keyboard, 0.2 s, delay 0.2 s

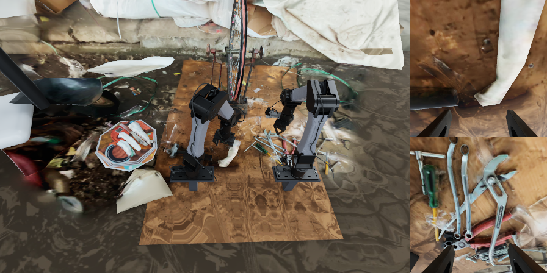R 437 927 796, 0 100 -1, 64 1 77, 63. L 105 962 706, 0 100 0, 95 1 -31, 66. Camera 1057, 0 78 62, 100 0 0

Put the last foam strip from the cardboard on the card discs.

R> x1 L> d4 f4 e1
